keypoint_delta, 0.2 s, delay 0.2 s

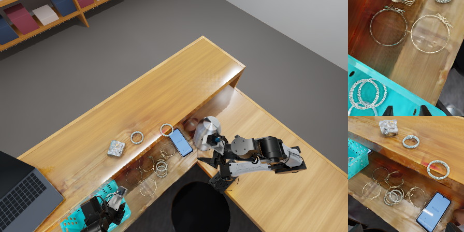R 115 706 208, -83 52 23, 27 1 96, 79. L -247 933 18, 18 89 43, 90 2 -43, 28. Camera 1092, 0 89 45, 100 0 0

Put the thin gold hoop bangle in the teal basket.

R500500500499500496501500504 L565502526491511475481510479
